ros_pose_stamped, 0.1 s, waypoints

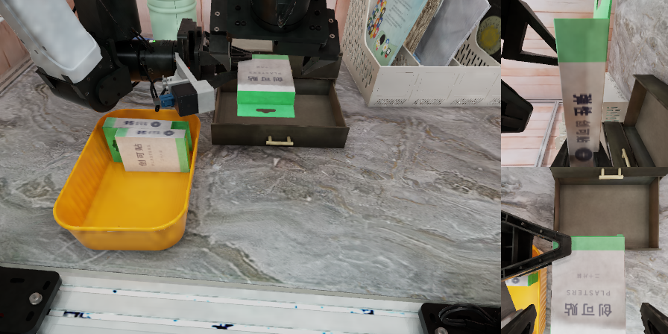R 245 -15 191, 45 8 -89, 10 -99 -4, 91. L 302 16 160, 9 -100 -1, -1 1 -100, 17. Camera -163 -16 397, 73 3 -69, 7 -100 3
right_pose: {position: {x: 0.2454, y: -0.0153, z: 0.1908}, orientation: {x: -0.971, y: -0.042, z: -0.233, w: 0.031}}
right_gripper: {position: 0.0910}
left_pose: {position: {x: 0.3021, y: 0.0164, z: 0.1602}, orientation: {x: -0.035, y: 0.709, z: -0.704, w: 0.027}}
left_gripper: {position: 0.0170}

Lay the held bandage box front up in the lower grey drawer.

right_pose: {position: {x: 0.2421, y: -0.0117, z: 0.1676}, orientation: {x: -0.978, y: -0.044, z: -0.202, w: 0.027}}
right_gripper: {position: 0.0912}
left_pose: {position: {x: 0.3018, y: 0.0162, z: 0.1600}, orientation: {x: -0.036, y: 0.708, z: -0.704, w: 0.026}}
left_gripper: {position: 0.0127}
